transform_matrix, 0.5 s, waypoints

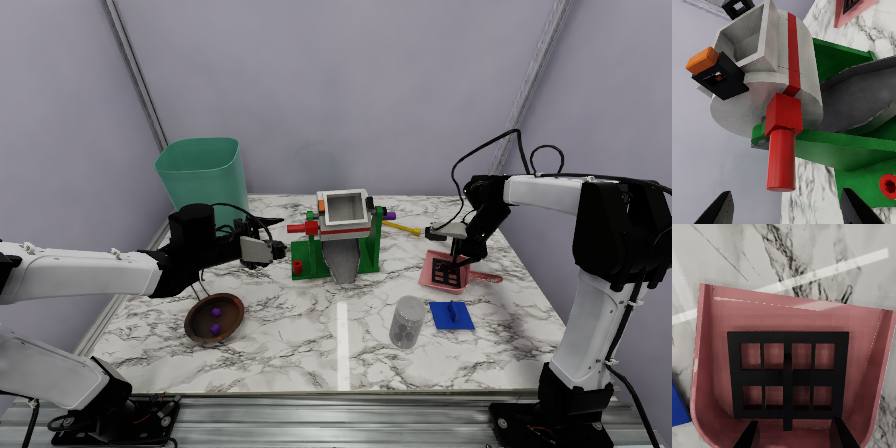R 367 -324 68, 6 22 -98, 96 -29 -1, 38. L 319 130 193, 59 -78 -21, -42 -8 -90, 60. Camera -176 7 636, 77 -1 -64, 0 -100 1
right matrix: 0.287 0.956 0.056 0.367 0.932 -0.292 0.215 -0.324 0.222 -0.010 -0.975 0.068; gripper: 0.038
left matrix: -0.688 -0.421 0.591 0.319 -0.621 -0.079 -0.780 0.130 0.375 -0.903 -0.207 0.193; gripper: 0.060

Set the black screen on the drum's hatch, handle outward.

right matrix: 0.288 0.955 0.068 0.368 0.932 -0.296 0.207 -0.315 0.218 0.004 -0.976 0.038
left matrix: -0.688 -0.422 0.590 0.319 -0.620 -0.079 -0.780 0.130 0.376 -0.903 -0.207 0.193
